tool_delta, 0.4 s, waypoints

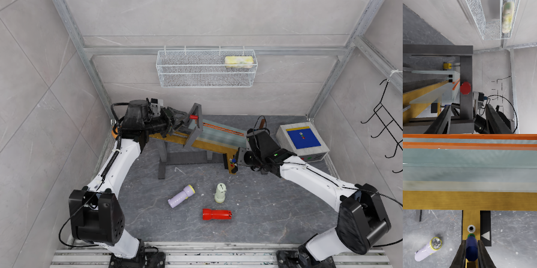R 151 729 475, -38 75 55, 91 42 5, 15. L -72 574 547, 77 31 56, 36 -93 2, 44. Camera 896, 0 77 63, 100 0 0

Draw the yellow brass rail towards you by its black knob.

R490502516499500501485 L500500500500500500501
